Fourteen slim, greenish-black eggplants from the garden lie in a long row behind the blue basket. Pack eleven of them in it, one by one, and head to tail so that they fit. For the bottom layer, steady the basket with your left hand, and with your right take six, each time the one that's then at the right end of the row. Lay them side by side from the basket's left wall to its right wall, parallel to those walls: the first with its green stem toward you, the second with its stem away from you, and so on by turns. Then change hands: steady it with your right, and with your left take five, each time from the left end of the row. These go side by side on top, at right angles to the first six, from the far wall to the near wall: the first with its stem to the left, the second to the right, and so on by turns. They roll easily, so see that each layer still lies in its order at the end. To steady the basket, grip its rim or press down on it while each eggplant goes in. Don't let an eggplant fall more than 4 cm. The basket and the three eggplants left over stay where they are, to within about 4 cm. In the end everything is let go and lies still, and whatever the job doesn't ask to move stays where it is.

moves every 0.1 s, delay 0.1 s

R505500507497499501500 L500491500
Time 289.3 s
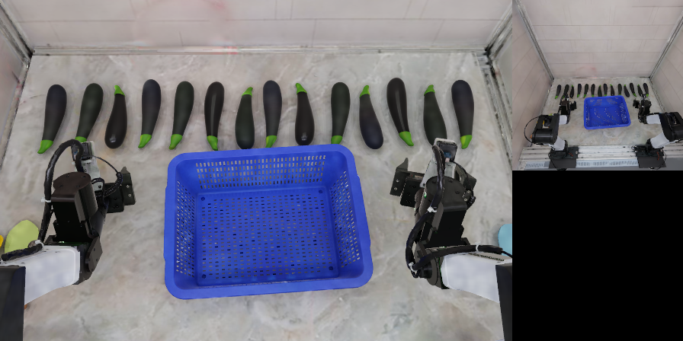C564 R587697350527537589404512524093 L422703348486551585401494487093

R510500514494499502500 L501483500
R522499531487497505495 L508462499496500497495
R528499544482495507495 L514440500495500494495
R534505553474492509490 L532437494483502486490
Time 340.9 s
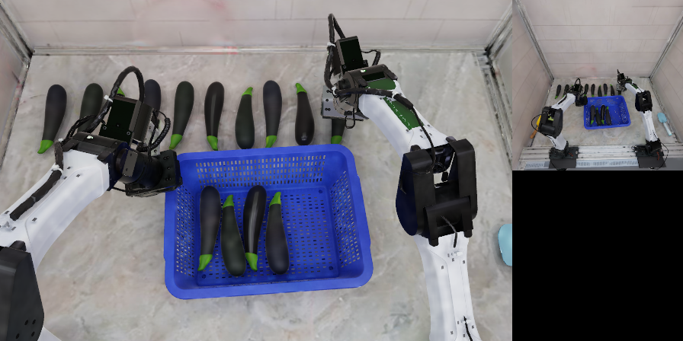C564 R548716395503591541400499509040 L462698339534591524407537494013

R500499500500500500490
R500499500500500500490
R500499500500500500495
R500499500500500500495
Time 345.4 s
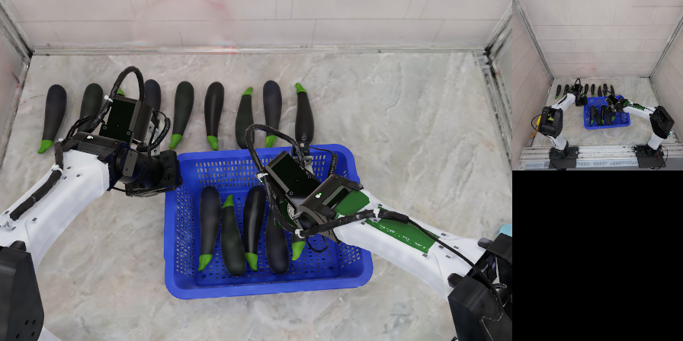C564 R520702330497591541400499494038 L462698339534591524407537494013

R497528499
R496537500
R495538500
R495534501
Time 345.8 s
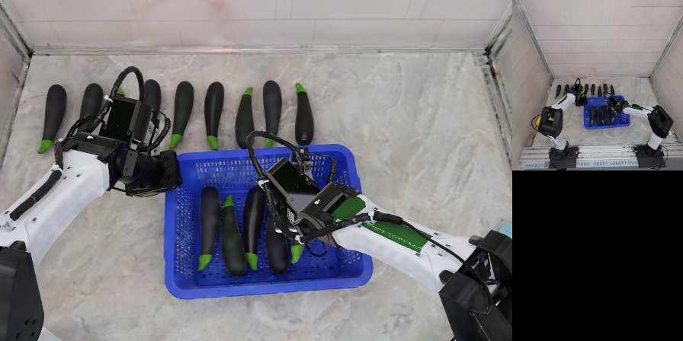C564 R520709329497591542400499494038 L462698339534591524407537494013

R496522501
R496513502
R497510501
R499510499
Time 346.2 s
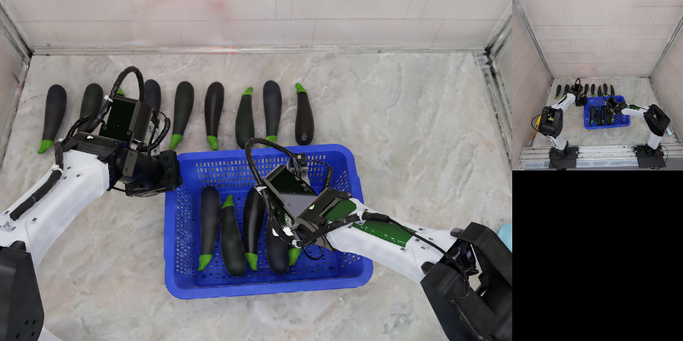C564 R519712330495590543400498494038 L462698339534591524407537494013

R500511498498499498500
R500511498498499498500
R501510498498500498514
R501507498498500498508
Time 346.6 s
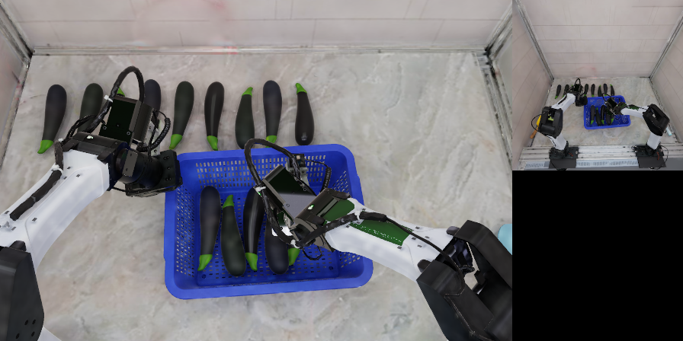C564 R519714330496591542400499494042 L462698339534591524407537494013

R501496499
R501488499
R501479500
R499470501
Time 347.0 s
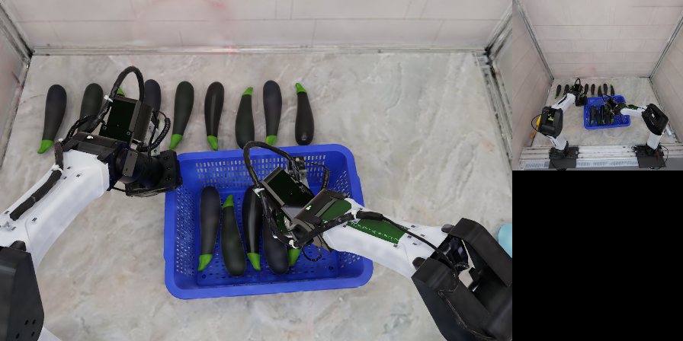C564 R520714329498592540400501494047 L462698339534591524407537494013

R498452503
R499436503
R503421516
R508416527501501501500
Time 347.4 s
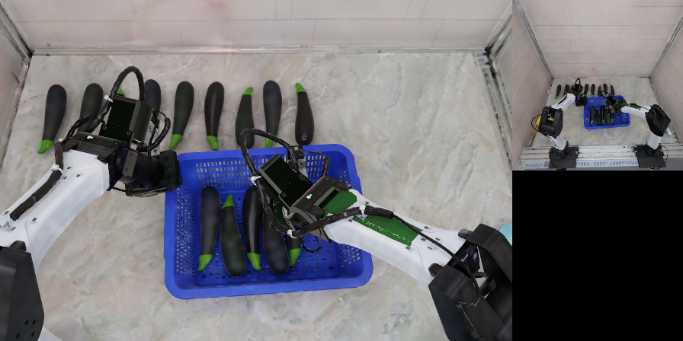C564 R518703331497591541400500494047 L462698339534591524407537494013

R515431546500503499506
R523451559497504497506
R524482566494503495508
R523502568492501495505
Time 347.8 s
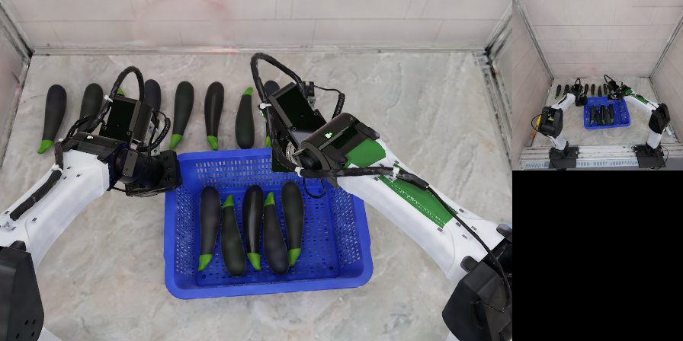C564 R520678354497588548400496502054 L462698339534591524407537494013

R519515567492500496507
R516517568494500498505
R512531557496499499506
R511545545497499500500
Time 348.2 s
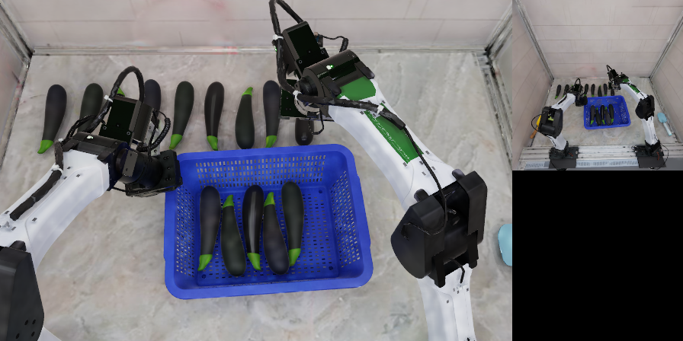C564 R525684380502589546400499507062 L462698339534591524407537494013

R508547522496498499500
R501537514497497501500
R496516509500496503500
R496505506501497503500
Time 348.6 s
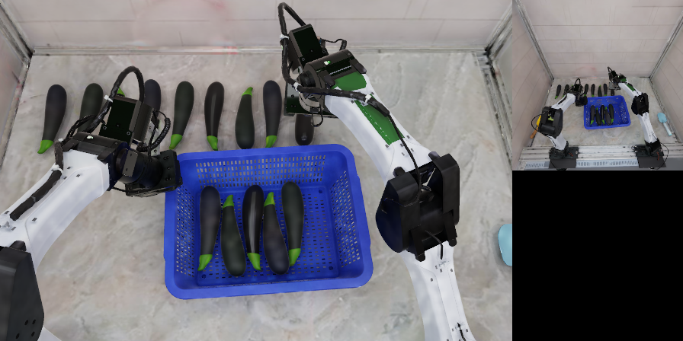C564 R528698385505591541400502508063 L462698339534591524407537494013

R498501504500498503500
R499501502500498502500
hold
hold
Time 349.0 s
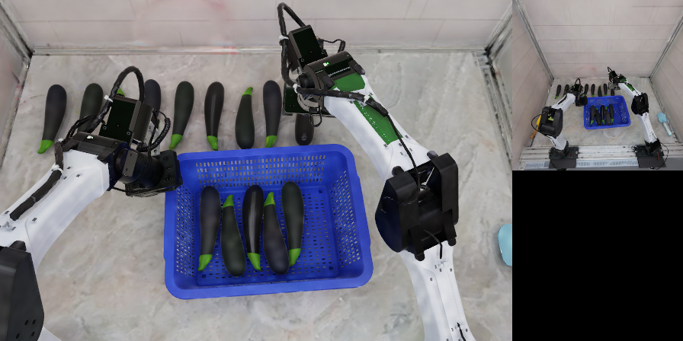C564 R528699386504590543400501507063 L462698339534591524407537494013

hold
hold
hold
hold
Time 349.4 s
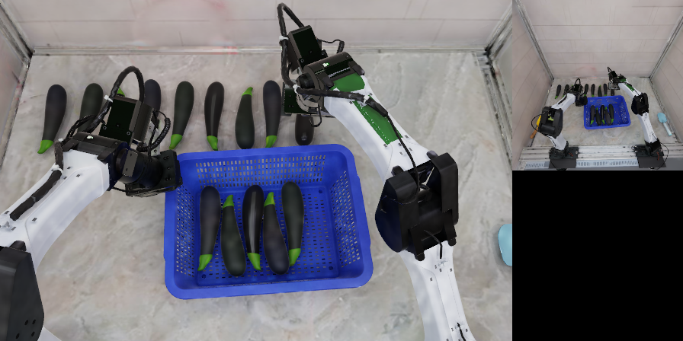C564 R527699386502591542400500505063 L462698339534591524407537494013

hold
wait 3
R501508503
R501517506499500500500
R500534507
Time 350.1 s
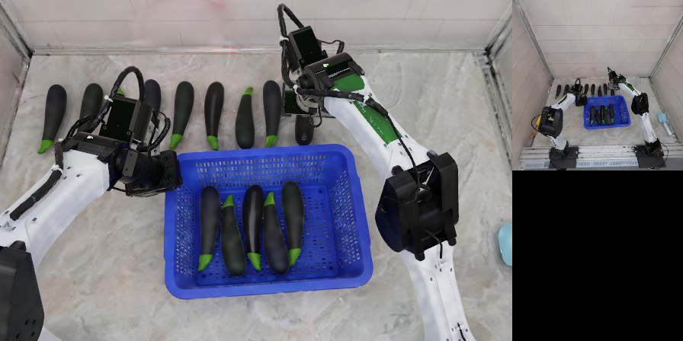C564 R527700386502591542400499505063 L462698339534591524407537494013

R499549508
R499551506
R497544505
R497524506
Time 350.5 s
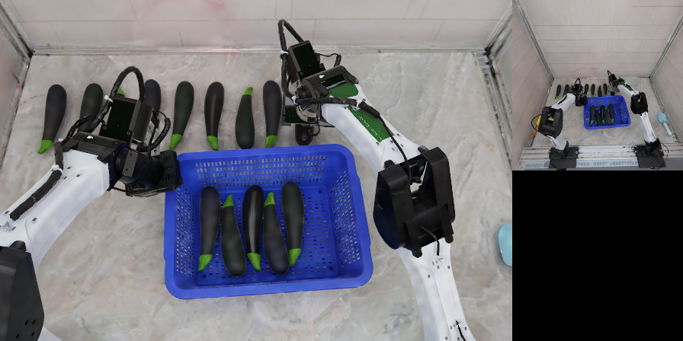C564 R528714386503592539400501505063 L462698339534591524407537494013

R496509506
R497503505502499501495
R498503503501499501495
R499504501500499500490
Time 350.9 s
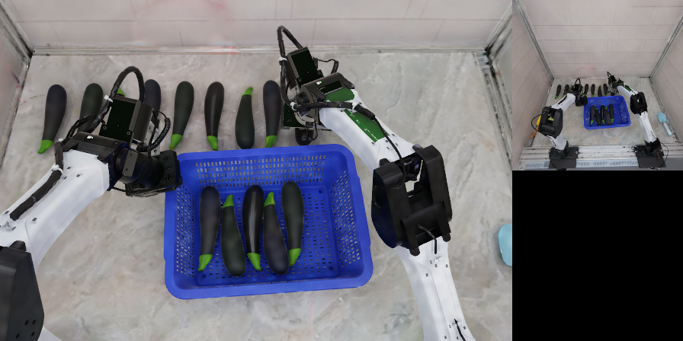C564 R527715388501591541400499505061 L462698339534591524407537494013

R500504500500500500490
R500504500499500500490
R500504499499500500490
R500503499499500500490
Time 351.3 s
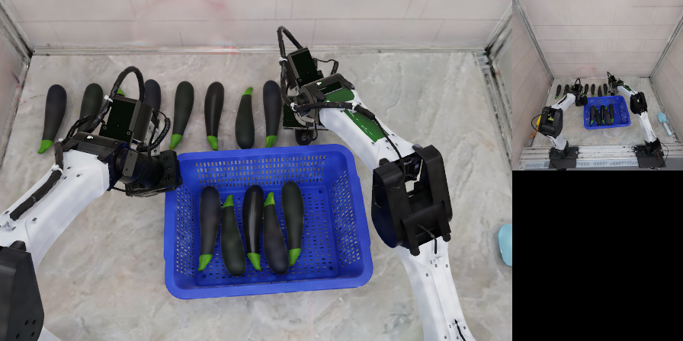C564 R527715388501591542400499504044 L462698339534591524407537494013

R500503499499500500490
R500502499499500499490
R500502500500500499490
R500501500500500500490
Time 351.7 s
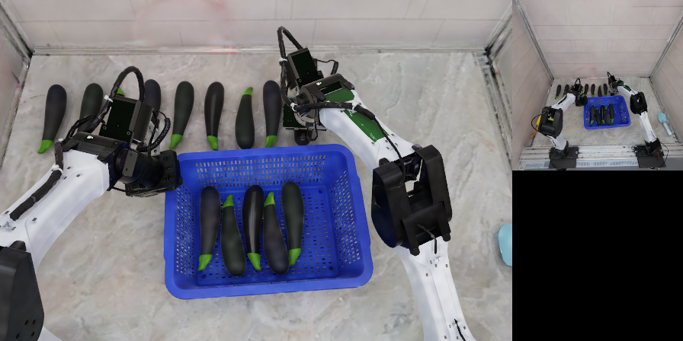C564 R527716388501591541400499504039 L462698339534591524407537494013

R500501500500500500495
R500501500500500500495
R500493500500500500495
R500486500500500500505
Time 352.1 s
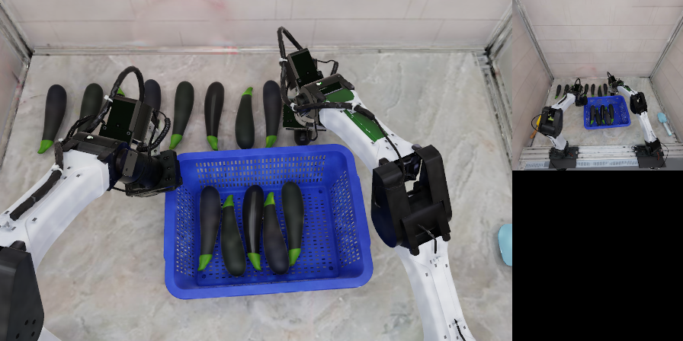C564 R527716388501591541400499504039 L462698339534591524407537494013

R500468499
R500450499
R501429500506500500500
R502417498510500499500
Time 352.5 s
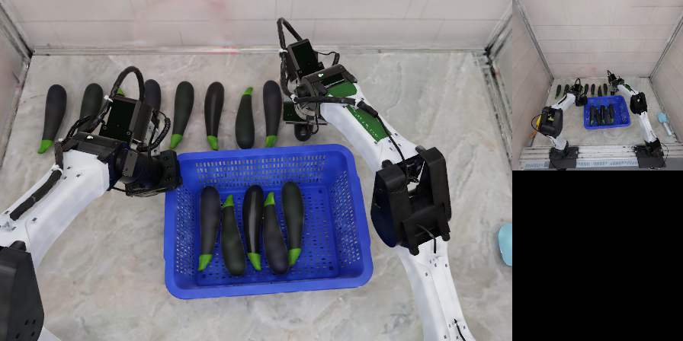C564 R526706389500590543400498504039 L462698339534591524407537494013

R505416486509500498500
R506405480511500499500
R504414457504499500500
R502432436496497501500
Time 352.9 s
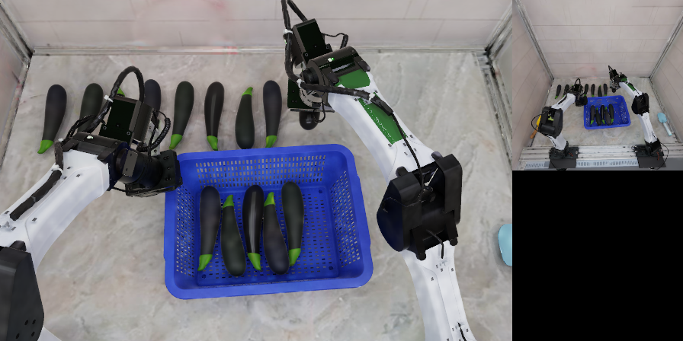C564 R528688385501589546400499504039 L462698339534591524407537494013

R502458418494497500500
R502478411495497500500
R501486411498497502500
R497481421504498504500
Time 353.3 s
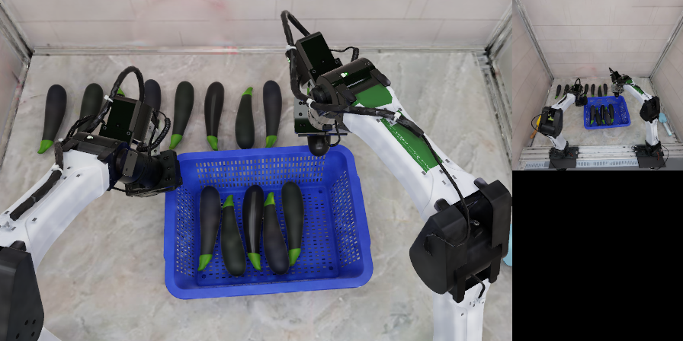C564 R530683356504594534400505498039 L462698339534591524407537494013

R496481428508498506500
R496486430509499506500
R499501433508500506500
R500513437507501505500
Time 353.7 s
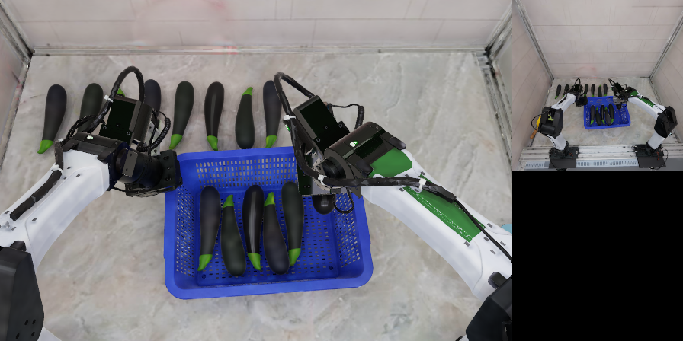C564 R529684329499594535400503491039 L462698339534591524407537494013

R500531459507503504500
R499543480507504504500
R497537500508505505500
R495527508509504506500
